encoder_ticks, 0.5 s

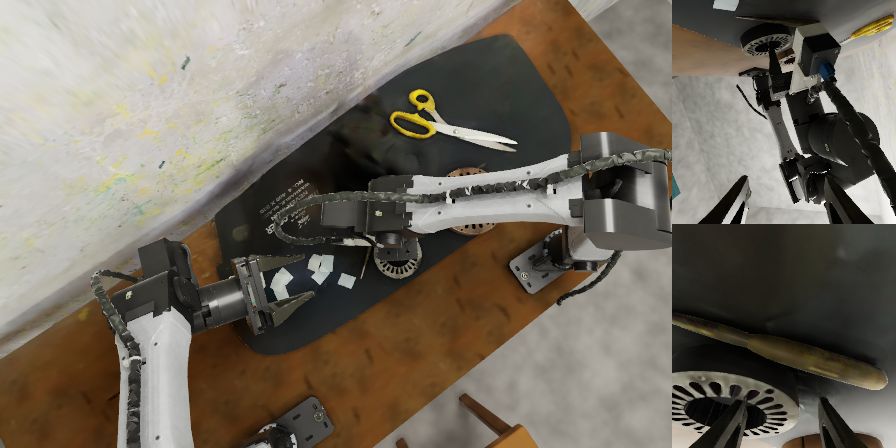R joints 53 112 75 -64 1 -7, 185 -69 20, -9 -17 -98, 87 -50 0, 52. L joints -9 92 57 -69 73 -60, 206 115 166, -22 -93 -29, 92 -30 25, 54. Camera 153 88 764, 15 -10 -98, -54 -84 0
2655,3321,2896,1325,2065,1973,52,1942,3097,2695,1265,2873,1366,54

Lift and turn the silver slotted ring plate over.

2656,3328,2896,1334,2066,1973,12,1936,3107,2701,1270,2877,1359,53
